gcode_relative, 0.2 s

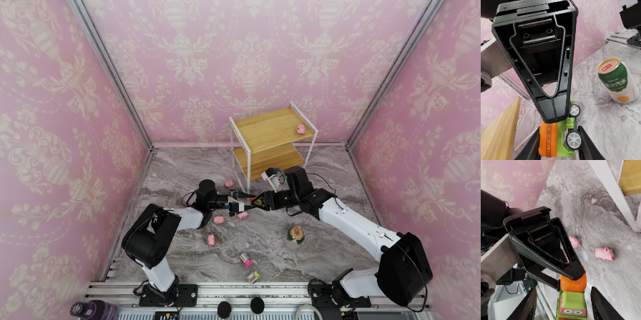R 275 -19 198, 17 81 -56, 47 -57 -68, 55. L 286 3 178, 3 -100 -6, -78 2 -63, 35. Camera -101 42 906, 63 1 -77, 0 -100 -1

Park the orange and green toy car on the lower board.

T1 G91 G1 X0.4 Y0.1 Z-1.1 A0.0 B0.0 C0.0 S55.5
T2 G91 G1 X0.0 Y0.0 Z0.0 A0.0 B0.0 C0.0 S0.0
